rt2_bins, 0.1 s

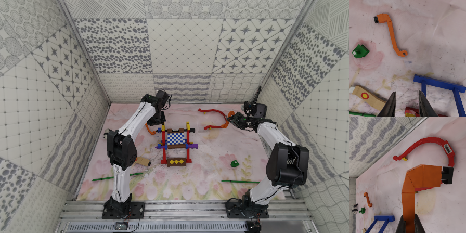R 451 -285 161, 64 43 -63, -15 -74 -66, 12. L 417 167 170, 26 10 -96, 26 -96 -3, 31. Camera -118 57 881, 64 -1 -77, 0 -100 0

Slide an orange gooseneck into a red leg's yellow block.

0 124 135 132 137 125 130 255 121 121 135 128 127 119 165
